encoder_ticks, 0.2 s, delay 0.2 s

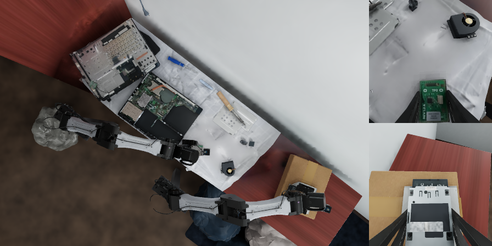R joints -50 143 132 -45 15 20, 367 -807 99, 16 -58 -80, -96 -27 0, 75. L joints -68 150 129 -35 -6 -10, 252 -276 25, 31 -48 -82, -84 -55 1, 50. Camera 282 -170 1265, 3 2 -100, 59 -81 0
1482,3672,3549,1539,2217,2272,75,1270,3754,3517,1654,1979,1933,50

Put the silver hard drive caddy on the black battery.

1483,3648,3504,1552,2217,2273,94,1272,3757,3495,1693,1970,1936,78
